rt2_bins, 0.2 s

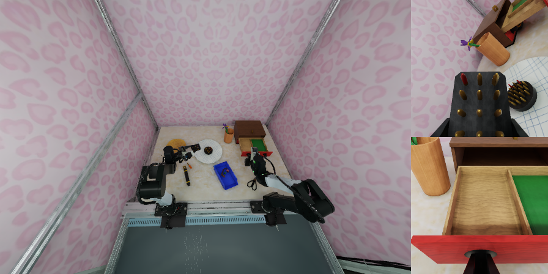R 330 -253 104, 92 -3 -40, -3 -100 0, 10. L 353 172 174, 56 -82 -12, -61 -32 -72, 48. Camera -134 87 887, 64 -1 -77, -2 -100 -1

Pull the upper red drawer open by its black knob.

0 127 128 126 128 129 129 174 128 128 128 128 128 128 157
